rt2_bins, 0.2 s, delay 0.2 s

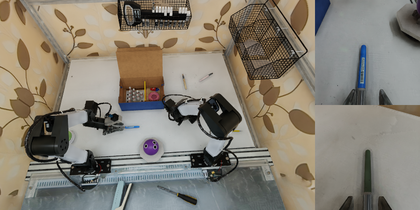R 268 -284 40, 41 -73 -55, -87 -49 -1, 30. L 195 156 38, -2 -83 -55, -100 -1 4, 30. Camera -141 -33 889, 48 -2 -88, -6 -100 -1

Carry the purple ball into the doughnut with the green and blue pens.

0 128 128 128 128 128 128 172 128 128 128 128 128 127 171
